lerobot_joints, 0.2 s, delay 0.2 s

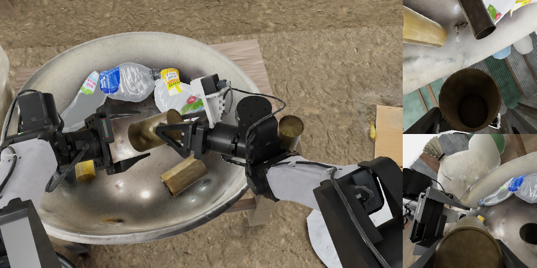R joints 27 103 45 45 -43 30, 347 99 221, 33 93 -17, 68 -35 -64, 62. L joints 18 90 52 -30 63 -86, 335 163 207, 42 -80 -43, 88 24 42, 80. Camera -2 20 863, 46 3 -89, 2 -100 -2
{"right_j1.pos": 27.1, "right_j2.pos": 102.6, "right_j3.pos": 44.6, "right_j4.pos": 44.9, "right_j5.pos": -43.2, "right_j6.pos": 30.2, "right_grip.pos": 67, "left_j1.pos": 17.5, "left_j2.pos": 89.6, "left_j3.pos": 52.2, "left_j4.pos": -30.4, "left_j5.pos": 63.3, "left_j6.pos": -86.1, "left_grip.pos": 87}

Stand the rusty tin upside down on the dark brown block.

{"right_j1.pos": 20.1, "right_j2.pos": 92.8, "right_j3.pos": 42.0, "right_j4.pos": 23.8, "right_j5.pos": -48.7, "right_j6.pos": 18.8, "right_grip.pos": 23, "left_j1.pos": 20.9, "left_j2.pos": 98.4, "left_j3.pos": 68.5, "left_j4.pos": -57.5, "left_j5.pos": 59.1, "left_j6.pos": -73.0, "left_grip.pos": 74}
